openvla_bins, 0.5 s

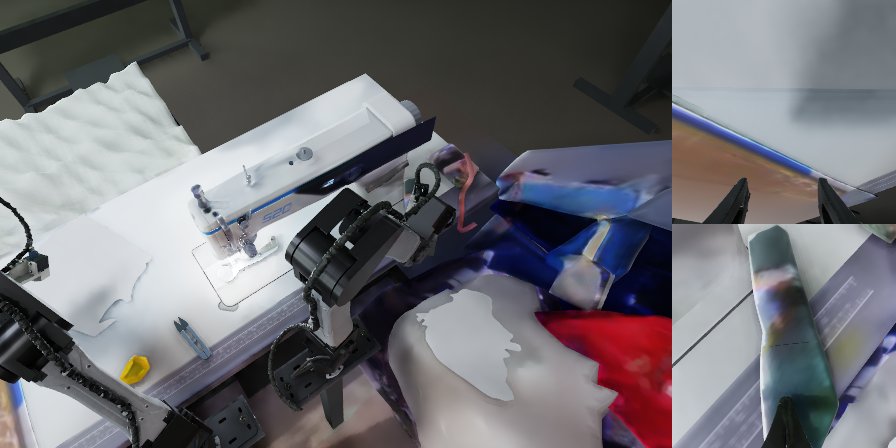R 174 18 987, 15 -12 98, 98 17 -13, 0. L -607 191 816, -3 69 72, 95 24 -18, 50. Camera 862, -2 -54 -84

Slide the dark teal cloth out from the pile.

89 153 109 128 160 176 0 127 128 128 128 128 128 134
